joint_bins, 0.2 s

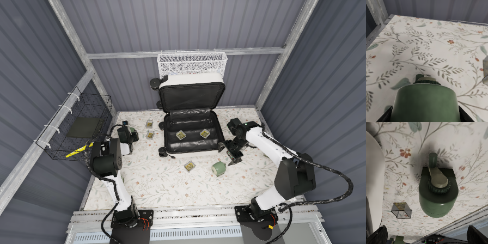R joints 15 91 71 -71 -20 79, 248 -180 121, -9 33 -94, -90 -42 -6, 86. L joints 10 114 52 33 -1 -1, 497 398 47, 85 17 -50, 20 -98 1, 63. Camera -124 49 873, 65 -1 -76, -4 -100 -2

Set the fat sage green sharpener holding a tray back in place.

129 128 128 128 129 129 235 128 128 128 129 128 128 144
